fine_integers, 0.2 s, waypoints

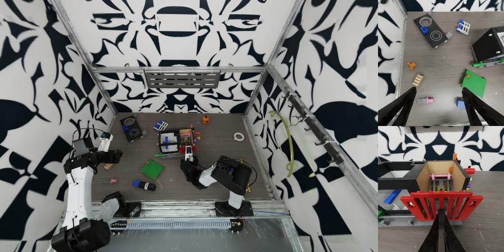R 303 -53 95, 96 10 -27, 10 -99 -1, 8. L 239 353 210, 62 -5 -78, -10 -100 -1, 89. Camera -129 -46 891, 63 -2 -77, -1 -100 1
30343,-5346,9462,-24411,-1159,-18580,781,23886,35340,21000,29365,-1442,10335,8936

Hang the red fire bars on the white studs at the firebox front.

30621,-5259,9074,-24435,-1453,-18640,0,23886,35343,20997,29367,-1439,10334,8985
